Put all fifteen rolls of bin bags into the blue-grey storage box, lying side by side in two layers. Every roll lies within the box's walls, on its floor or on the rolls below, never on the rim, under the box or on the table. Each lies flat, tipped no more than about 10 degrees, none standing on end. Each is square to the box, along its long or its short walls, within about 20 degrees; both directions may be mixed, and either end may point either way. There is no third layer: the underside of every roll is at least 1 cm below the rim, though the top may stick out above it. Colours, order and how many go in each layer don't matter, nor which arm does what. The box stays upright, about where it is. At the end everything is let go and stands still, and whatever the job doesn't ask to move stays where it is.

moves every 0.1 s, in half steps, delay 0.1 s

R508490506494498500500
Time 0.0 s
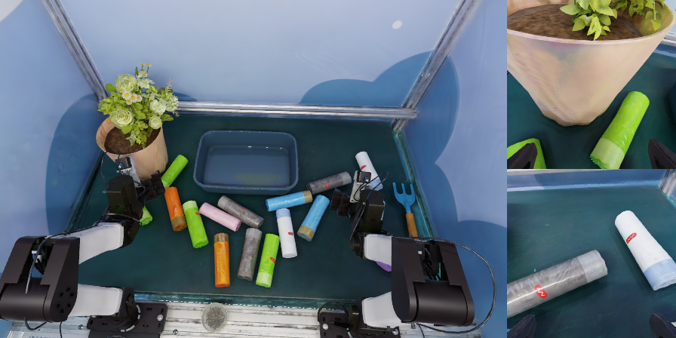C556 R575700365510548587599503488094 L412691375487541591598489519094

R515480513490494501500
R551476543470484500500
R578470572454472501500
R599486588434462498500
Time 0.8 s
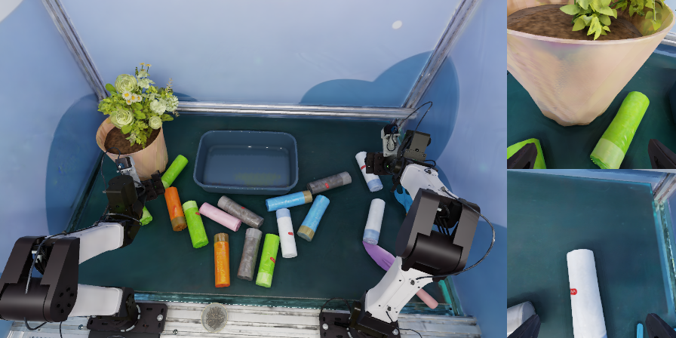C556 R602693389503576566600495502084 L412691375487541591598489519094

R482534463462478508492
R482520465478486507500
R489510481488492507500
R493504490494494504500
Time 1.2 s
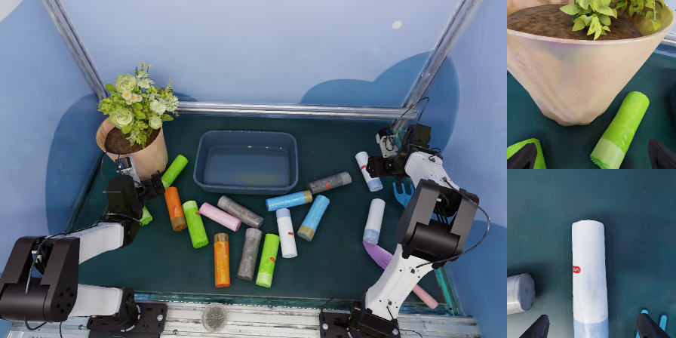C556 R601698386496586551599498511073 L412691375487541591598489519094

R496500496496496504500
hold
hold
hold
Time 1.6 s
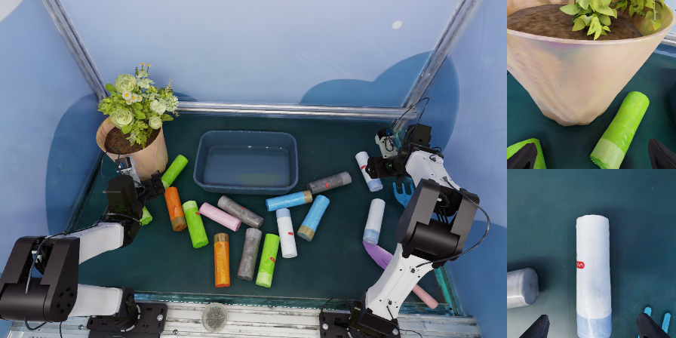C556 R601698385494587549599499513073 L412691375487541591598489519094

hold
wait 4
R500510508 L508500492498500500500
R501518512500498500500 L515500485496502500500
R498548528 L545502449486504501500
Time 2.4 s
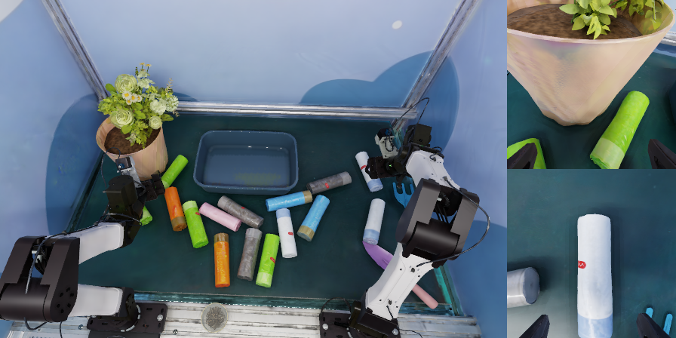C556 R601699385493587548599500513073 L413691375488541590598489518094

R496572542502496500500 L569500418478504499500
R493580549 L591504384470502500500
R493576549506498498500 L590518366460498500500
R491542545508498498500 L582538355450494505500
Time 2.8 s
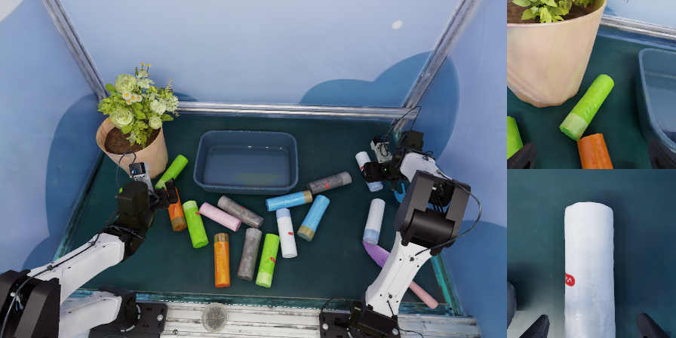C556 R601712388492589545599502514073 L429687364498546589599488509094

R492516539510498495500 L571538354446488509500
R496494530510500495500 L568526358451484511500
R497490520508500498500 L562518358455482513500
R495494514 L556526360457480515478
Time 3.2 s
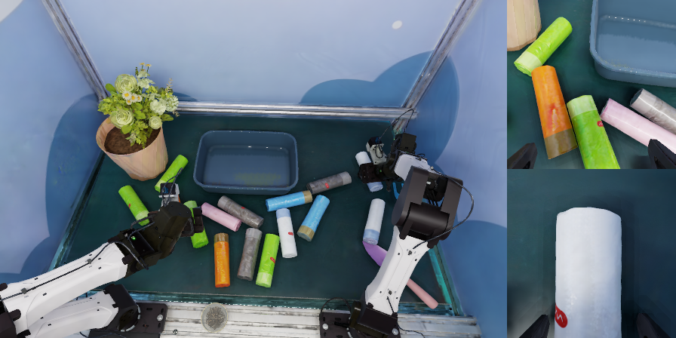C556 R601716392492588547599501515073 L452690341506566575599490501094

R493496510 L552532363459480516478
R492498508504500500483 L551532373463478514478
R492500506504500500483 L551528381467480512489
R488496507502498498464 L537520408475480510494
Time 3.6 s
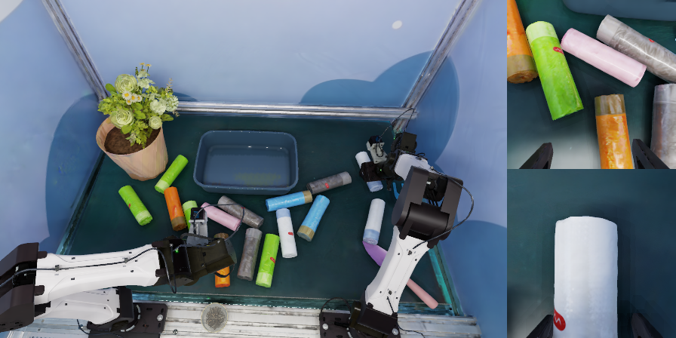C556 R601716393492587548599500515060 L468695319503581559600496501065

R484494503500496498472 L522514429478484507500
R448458505500480494486 L500506460486486507500
R412420509501464490490 L487500483492488508500
R361376516505440484490 L482496493498492508500
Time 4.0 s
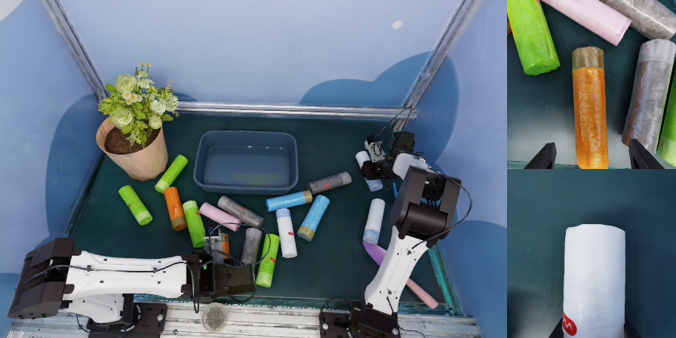C556 R598715394491588547598500519038 L476698308501586550600496506062

R335334520513426479491 L482496499501494510500
R331326522519418477490 L484494501501496510500
R333342516521416477490 L484494501501498510500
R334398506517416479490 L486496501500498508500
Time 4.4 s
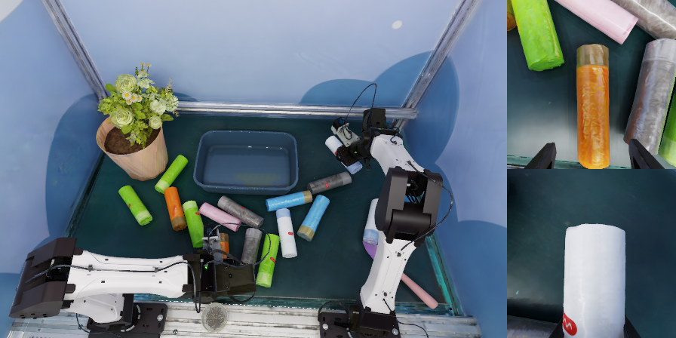C556 R571696401481586547584489553038 L475698308498587549600497508062

R333446496513416481490 L488498501502498506500
R334484498515414483490 L492498500
R334510506515414485490
R338528512517416487490 L502498502
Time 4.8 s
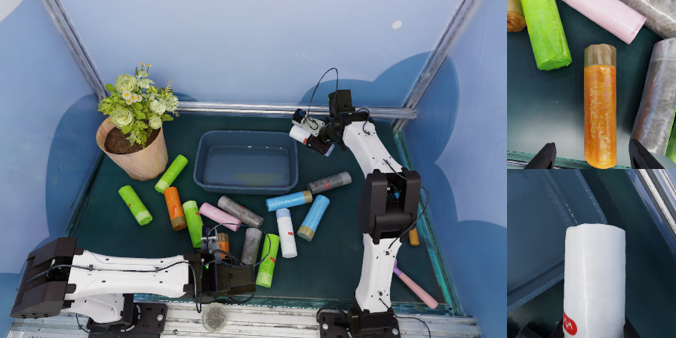C556 R542686404469583545552475582038 L473698307495587549600500510062

R343528513519418489490 L502498504
R376514509518432493490 L502498504
R406502508516446497490 L502498504
R452494499510466499490 L502498502
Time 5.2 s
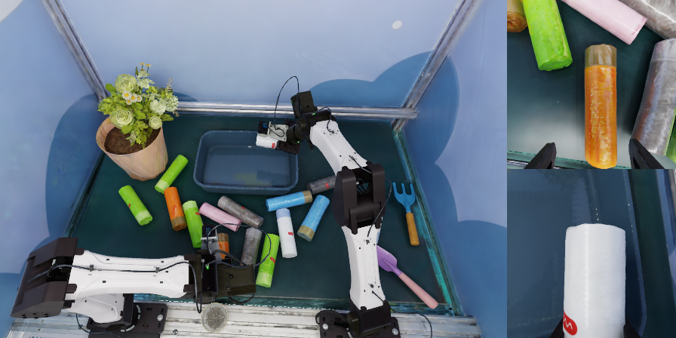C556 R516692407457582537516467593038 L473698307495587549600500510062

R482492497506480500490
R500492494502490500490
R502492496
R502492498
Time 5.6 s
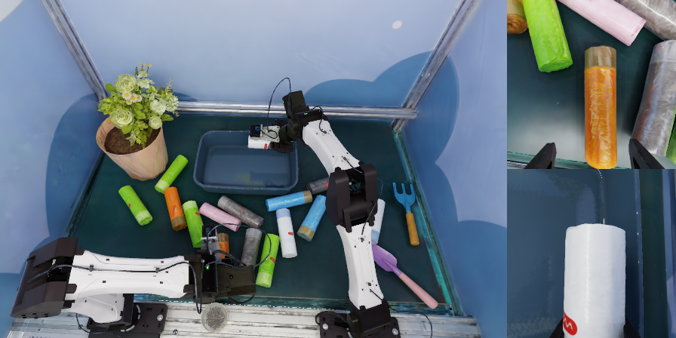C556 R511692407453581535506463593038 L473698307495586550600500510062

R502492498
R504494498
R504498500
R506500500
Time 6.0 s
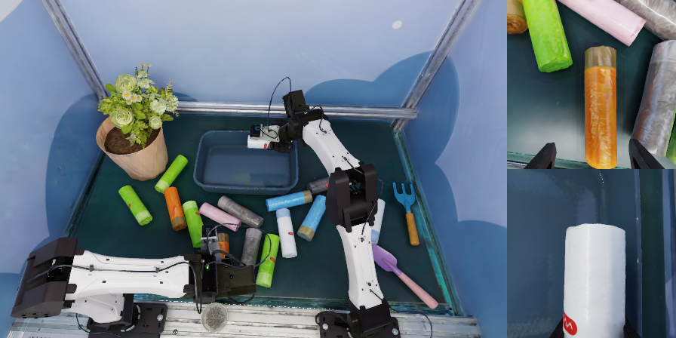C556 R511691407452581534504463593038 L473698307495586550600500510062

R506498500
R504498502
hold
hold
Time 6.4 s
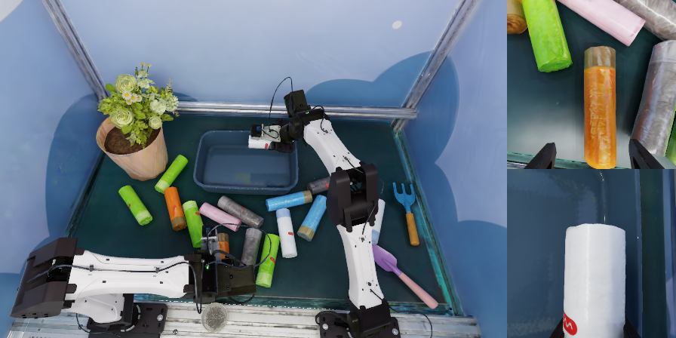C556 R512691407452581534504463593038 L473698308495586550600500510062

hold
R498506506498500500490 L500510504
R499516512 L500518508
R497544524496502500490 L499550522
R500576530492502500490 L494580532
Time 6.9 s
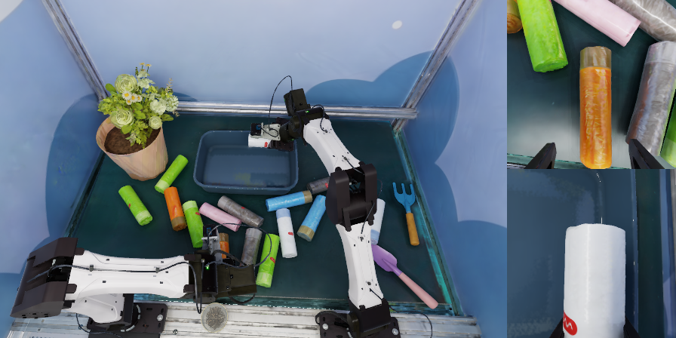C556 R511691408452581535505463593038 L475698308497586550600497509062

R502596534492502498490 L488594543
R504600534 L496588542
R502584532 L506560532
R500566536 L505540520
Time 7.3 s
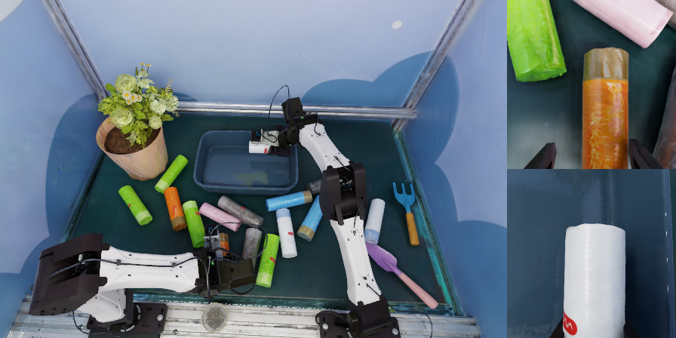C556 R512707412453583530505469595038 L473711313494586550599500511062

R498538534508500502490 L503524510
R498520526508500502490 L498516506
R499506516506500502490 L490514503
R497498514 L486514503496502506500
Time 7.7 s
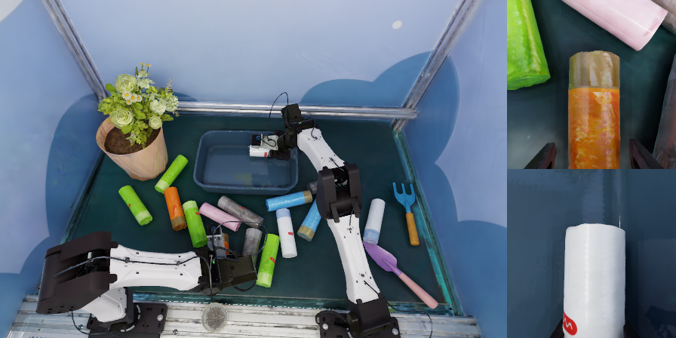C556 R512714415453583530505468595038 L475713315498586551599497510062

R499498510 L484516501496502506494
R498502508 L484516501496500506494
R500508504 L486510499496500506468
R500508504 L492498498498500504471
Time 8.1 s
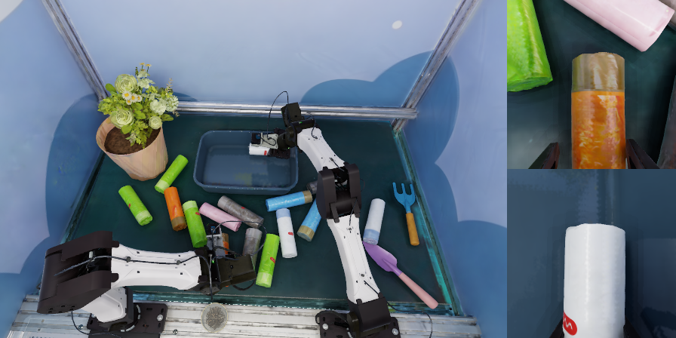C556 R512713416453582532505467594038 L474714316497586551600498509050

R500506504500498502514 L492458508498506504486
R500504502500498500510 L493422518498512504491
R502474496498502500506 L500378564498534506491
R503444488498506498500 L510350604500558506491
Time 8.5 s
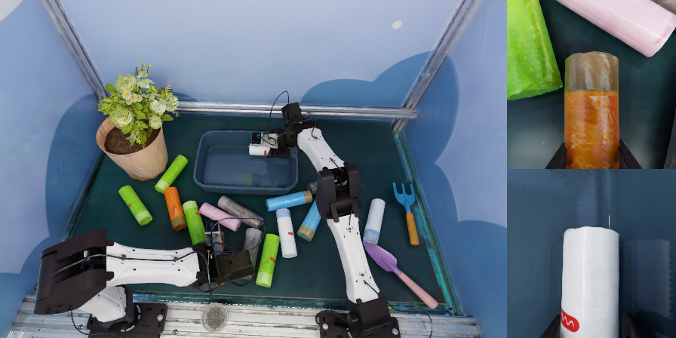C556 R512713417452581533505466594048 L472710318495586550600502507037

R517404455492532498500 L508370640503582514490
R532364426488556499500 L509402652505602524490
R548344391488590501500 L517444653506616526490
R557344384492612500500 L536464660509624521490
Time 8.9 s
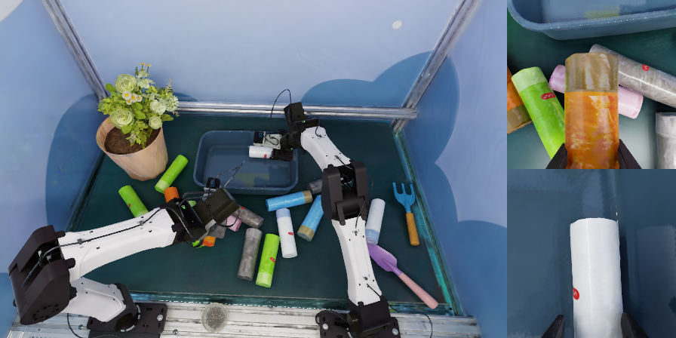C556 R516706409457585532519474595047 L469692341504587549598507479037

R559398374490626505500 L550476667515628515490
R563450376488634507500 L556472673519630509490
R575488373484642509508 L559466677524630501490
R581498373487644511508 L559462679528628496490
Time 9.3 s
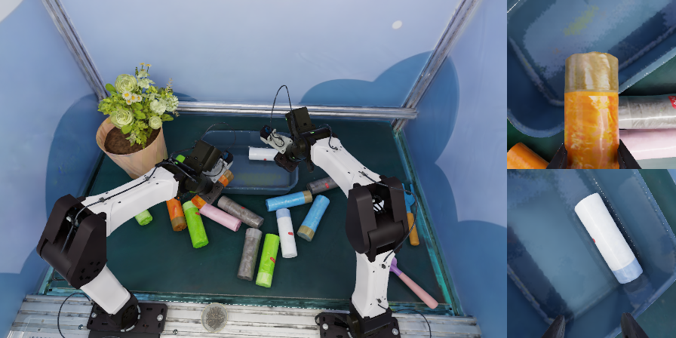C556 R523690387477587543566481573049 L469694368517590540573516434036

R583498373493646514521 L554466671530626494490
R584500367497646516517 L549472659528624494490
R586514361499644516509 L543476626522610495490
R586530359501642514500 L537480592518596493490
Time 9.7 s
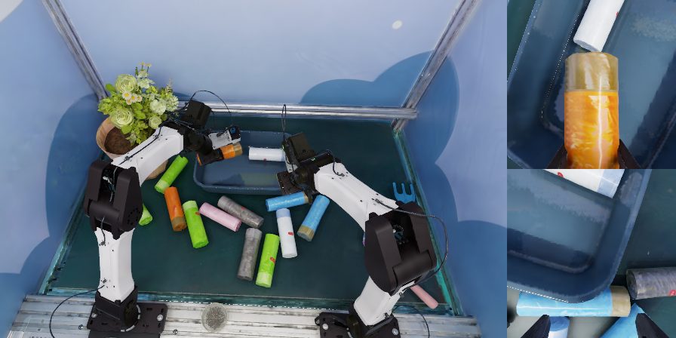C556 R531693366499591542598493519071 L472694400537586535529525408036

R577530377503624510500 L532480534508570494490
R570526396506606508500 L530480498502548492490
R554508435510576501500 L527480474497530490490
R542498457510550497500 L525476479497520488490
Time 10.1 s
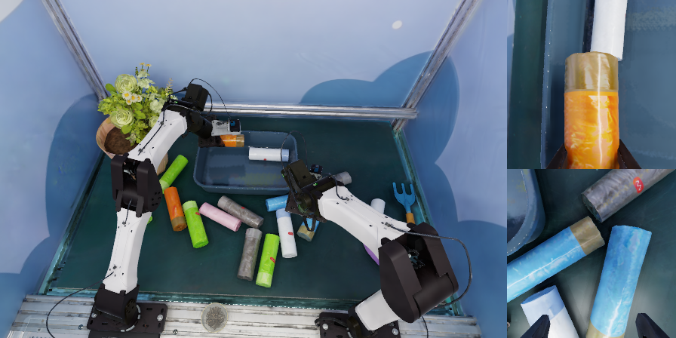C556 R539699348513593535593501464071 L473694411545585527500530405036

R531490478510530493500 L525476488499514488490
R527492482507518490500 L524474495501510486490
R527492482505510488500 L524476499503508486490
R525492484505508486500 L524478499501506486490
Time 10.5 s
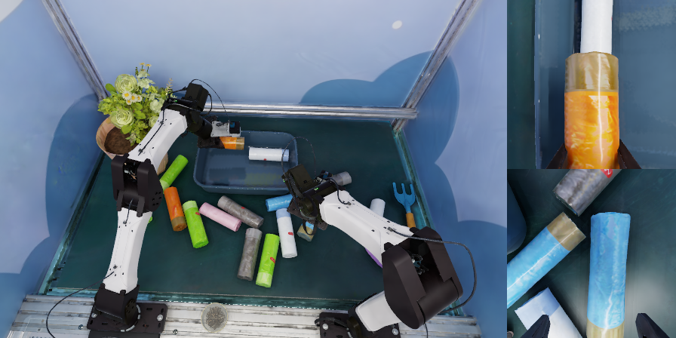C556 R540699346515592535587504451071 L474694409546586523495528404036

R525492484505506486500 L520480499503504488490
R525492484503504486500 L516482501504504492490
R523492487503504488500 L510486503504502494490
R518492493503502490500 L506488502
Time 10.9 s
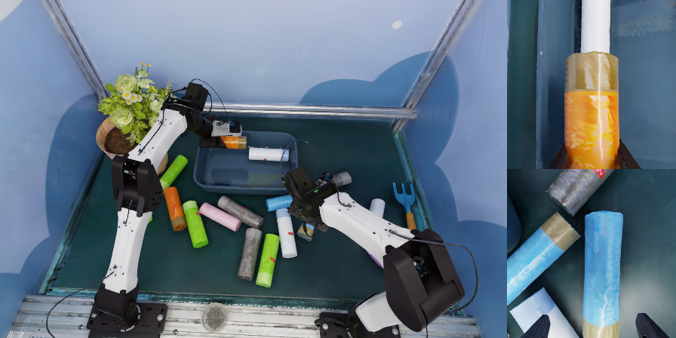C556 R542699344518592536586503449071 L476693409550584522495528404036

R512496495502502494500 L504490504
R506500498 L502492504
L502492502
L500492500
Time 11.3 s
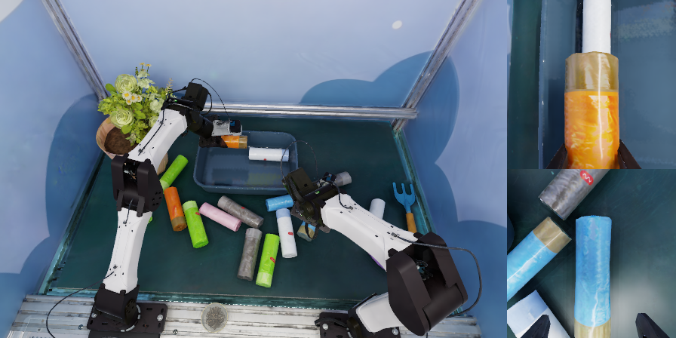C556 R544698344522591536586500449072 L476692409551583522495529404036

L500494500
L498494500
L498494500
L498494500
L498494500
L498494500
L498496500
L498496500
L500496498
R500510504 L498504502
R502518508 L498512506
R507548520 L497540516
R512574531 L500568526
R514588537 L500596534
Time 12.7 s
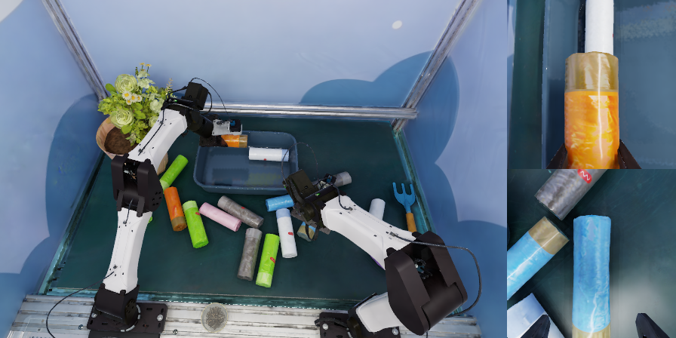C556 R545701344522590537585500448072 L477692410552582524495531405036

R508586540 L498626536
R498556538506496504500 L496642534492498502490
R492534533506496506500 L494634534494498502490
R491518525506496504500 L494596528
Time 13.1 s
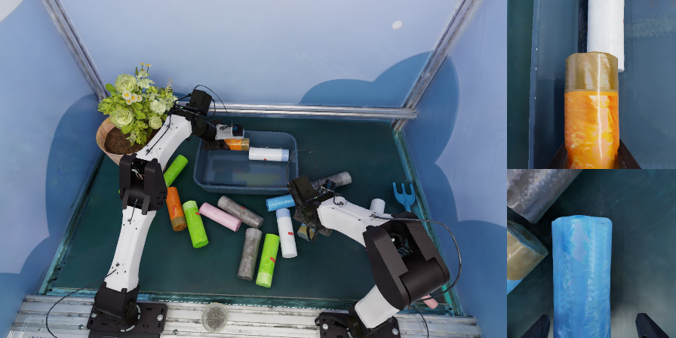C556 R548713347523591535585498447072 L478704414552582524495531405036

R493512516 L491566525
R496512508 L493546518
R498514504 L493536514
R500514502496498500484 L491540511
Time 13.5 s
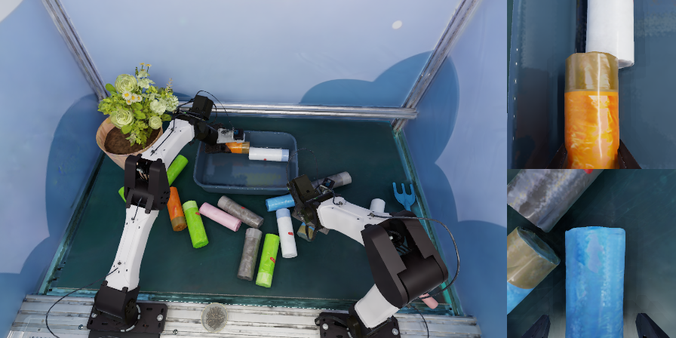C556 R547713349522590538585502448072 L478709417552582525495532405036

R500516502496498500484 L490544507
R500508500496498500464 L490544507
R498498498498498500472 L490544507
R486460495498496500486 L490538503494500502514
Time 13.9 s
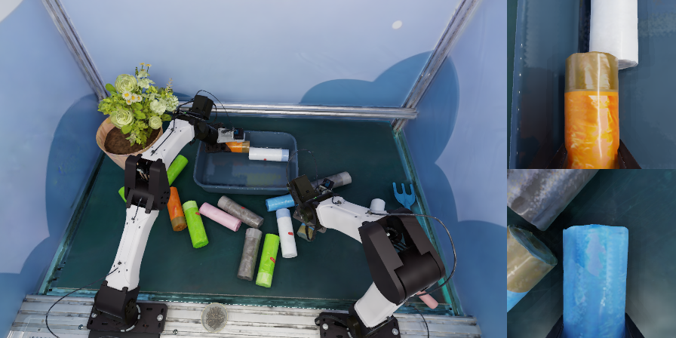C556 R547715349522590537586500449041 L478710417552582525496532405036

R474424494498494500490 L492524500496500502510
R447380523498480498490 L494478496498498502506
R423348559502468498490 L493444488498494502500
R411350591502454494490 L466402464492470500500
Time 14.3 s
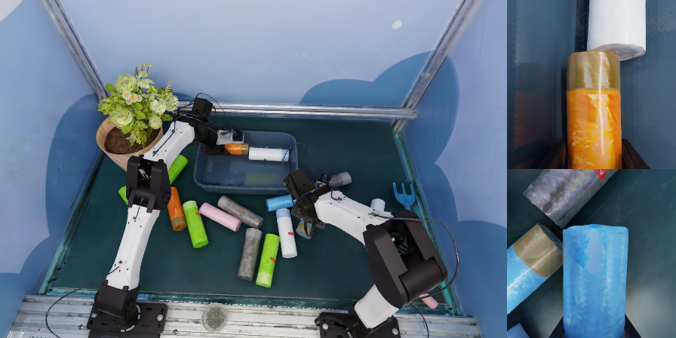C556 R543705351521591536588499453038 L477713418552582525496531405046

R412378599495446486490 L436366438488444501500
R422442607487442479490 L403340414488412501500
R428482612485440477490 L385330415494388498500
R440512604487444481490 L373380413494372496500
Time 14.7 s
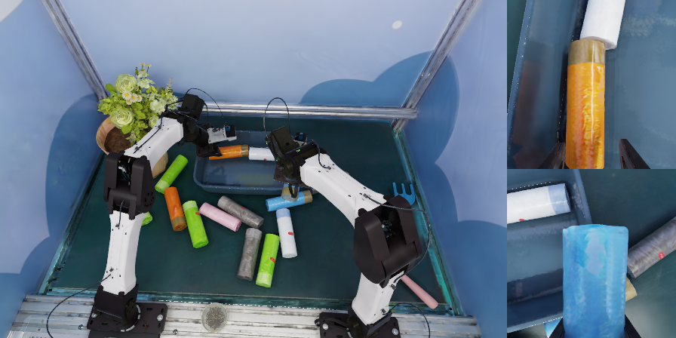C556 R528687373514589544597497475038 L468698406543586529519523405046

R447522593491450484490 L367438412490366493500
R465512560495464490490 L360488408485362491508
R480500539500476496490 L356504406485360489508
R491486519502488498490 L356498404489358487523
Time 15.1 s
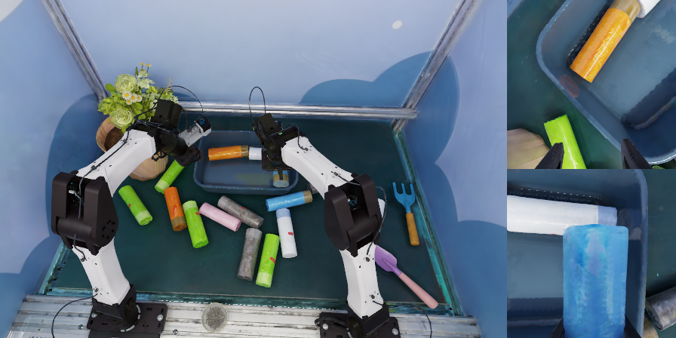C556 R520693386512590541599488498038 L449687390521588543571517432051

R495480512504494502490 L358488400495358484518
R495480512 L358490396499358484509
R495484510 L357500386499360484500
R495484510 L361526382497364484500
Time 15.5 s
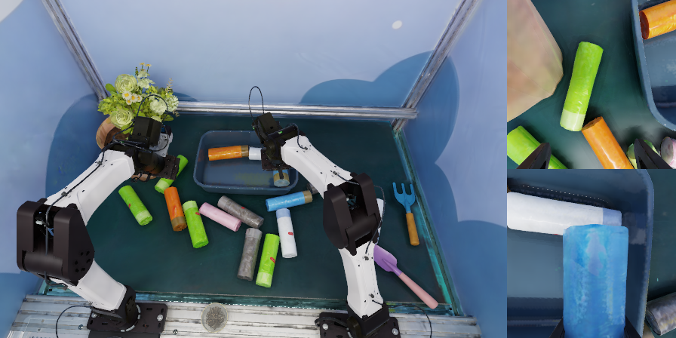C556 R520693387511591541599487502038 L429686376498589545599507490071

R495484510 L365546380497368486500
R497484510 L392558398497392490500
R496488508 L415560419500414494500
R498494504 L449544451504444500500
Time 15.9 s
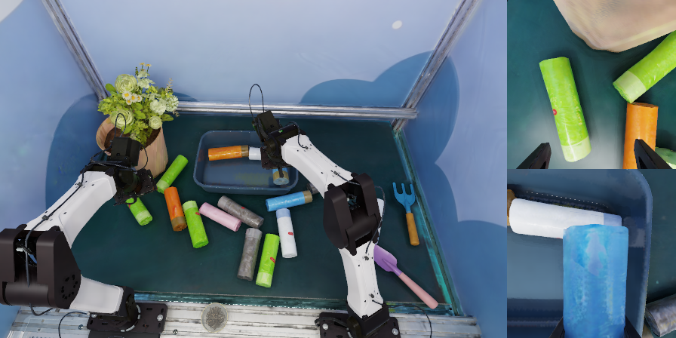C556 R519691388510590542599488502038 L410693361481591536588500547071

L468530474506466502500
L479510487506480506500
L483502491506486506500
L483502487502490508500
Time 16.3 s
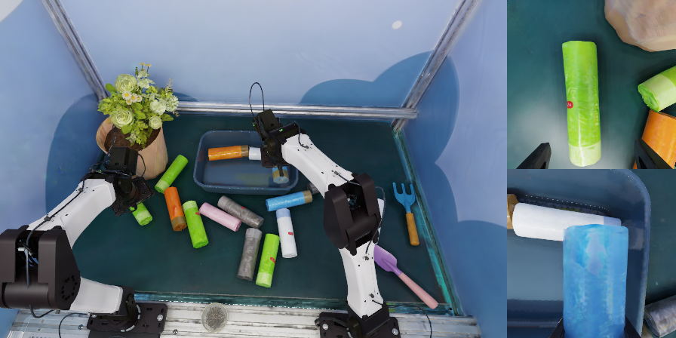C556 R519691388509590543599489502038 L407698358478592533579498561071

L485502483500492508500
L485504481498492508500
L485504479498492508500
L487502483498494506500
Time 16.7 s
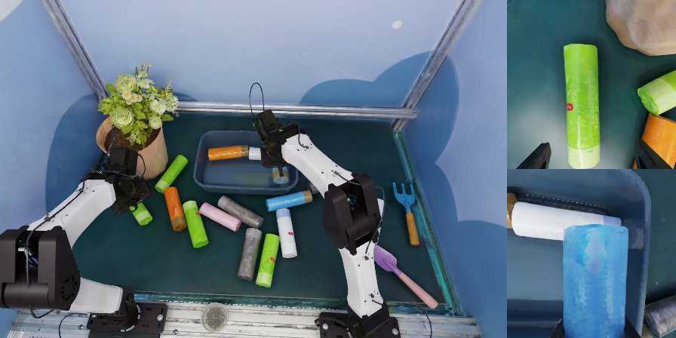C556 R519691388510590543599488502038 L406698357476591533578497562071

L491496488
L496496494
L498500494
L500504494
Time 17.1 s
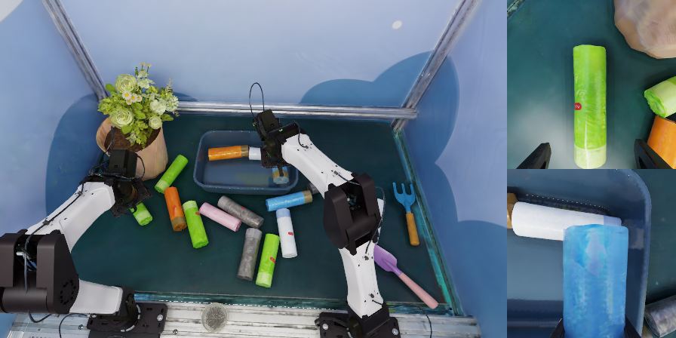C556 R519691388510590543599488502038 L405698356473590534577499564071

L500504494
L500504496
hold
hold
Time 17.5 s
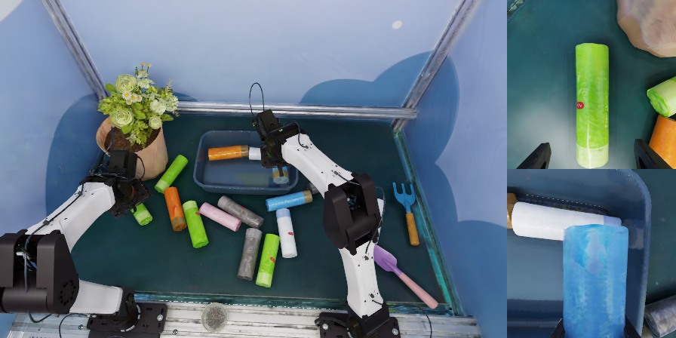C556 R519691388510590543599488502038 L405698356473591533577499564071

hold
R498508500500504502490 L498510504
R494516502500508506490 L497520510
R492542504500512508490 L489550521
R490566507501514510490 L482576535
R492588502498512508490 L482588539
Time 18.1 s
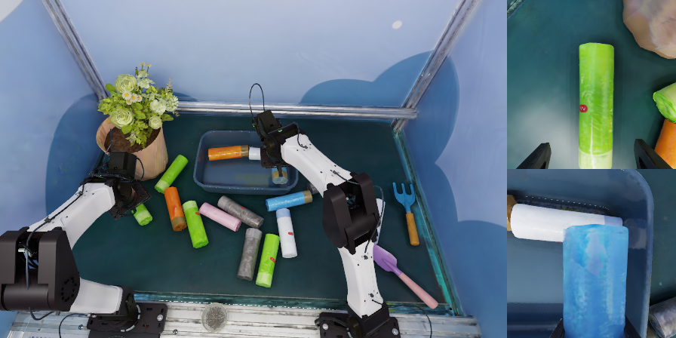C556 R519693389509590543600490499038 L403702356472591531575500566071

R494600500498508506490 L485582545504504500500
R494592502500506506490 L495550544510506499500
R494578504504504506490 L498528540512506499500
R501554516504502504490 L502510532510506497500
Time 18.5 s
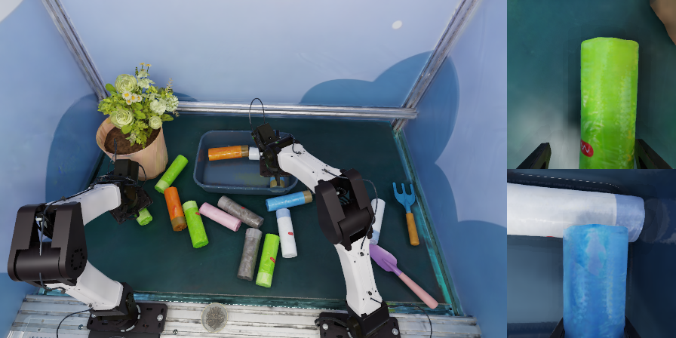C556 R518707389509591541600492496038 L400714358471591529575503566071

R508540526 L503506524506506498500
R512532525 L505508516502506498500
R516524525 L507510514502506498500
R509510519 L507510512502506498485
